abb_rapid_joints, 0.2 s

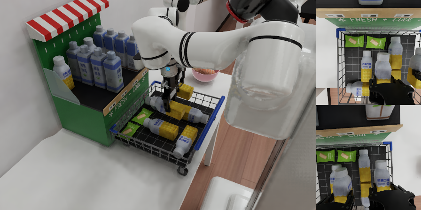R joints 62 83 -134 -85 81 86 -297, 295 -149 166, -10 0 -99, -1 -100 0, 45. L joints -86 -109 132 62 -78 -87 -73, 277 -22 166, -8 -1 -100, -2 -100 1, 46. Camera 6 646 783, 33 -68 -65, -90 -44 0
T_ROB_R: MoveAbsJ [62.4,83.0,-134.5,-85.3,81.3,86.4,-296.9], vmax, fine, tool0;
T_ROB_R: g_MoveTo 45.3;
T_ROB_L: MoveAbsJ [-86.3,-108.9,132.4,61.8,-78.3,-86.8,-72.8], vmax, fine, tool0;
T_ROB_L: g_MoveTo 45.7;

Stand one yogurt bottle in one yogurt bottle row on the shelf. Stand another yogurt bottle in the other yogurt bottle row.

T_ROB_R: MoveAbsJ [63.5,79.9,-134.1,-97.7,75.3,85.7,-286.8], vmax, fine, tool0;
T_ROB_R: g_MoveTo 0.0;
T_ROB_L: MoveAbsJ [-83.5,-102.4,134.0,77.8,-73.5,-86.9,-81.8], vmax, fine, tool0;
T_ROB_L: g_MoveTo 0.0;
